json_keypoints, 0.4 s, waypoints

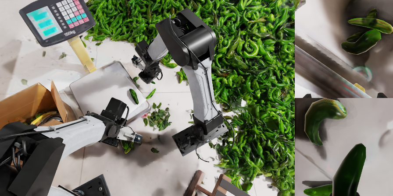R 362 -207 81, 11 6 -99, 31 -95 -2, 19. L 170 40 130, 7 -9 -99, -69 72 -11, 68. Camera -1 -19 830, 34 -17 -93, -46 -89 -1
{"right": {"points": [348.9, -214.1, 200.4, 356.0, -188.6, 81.7, 368.1, -225.3, 80.9]}, "left": {"points": [161.7, 50.8, 249.0, 140.1, 71.6, 124.8, 200.4, 8.7, 134.7]}}

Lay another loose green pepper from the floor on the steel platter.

{"right": {"points": [378.4, -90.6, 278.7, 399.1, -76.4, 160.1, 394.2, -110.1, 160.1]}, "left": {"points": [131.8, 39.9, 223.8, 133.9, 82.7, 103.1, 161.9, -2.0, 106.6]}}
